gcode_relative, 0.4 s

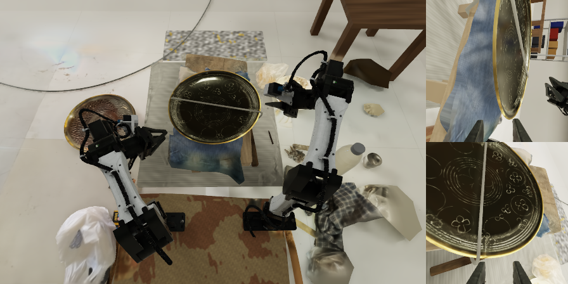R 329 -181 400, 44 69 -58, 88 -20 43, 25. L 236 172 330, 57 -73 -37, 18 -33 93, 26. Camera -148 18 1016, 46 -2 -89, -1 -100 1

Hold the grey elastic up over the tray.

T1 G91 G1 X0.1 Y0.1 Z0.2 A0.0 B0.2 C-0.2 S26.2
T2 G91 G1 X-0.5 Y0.1 Z1.3 A-0.5 B0.0 C0.1 S25.8
